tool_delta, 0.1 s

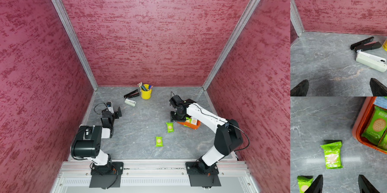R 233 780 426, 0 99 16, 100 1 -4, 52. L -244 778 526, -6 28 96, 100 -5 7, 92. Camera 893, 1 77 64, 100 -1 0

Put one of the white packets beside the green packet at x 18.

R509546479497499510501 L500500500
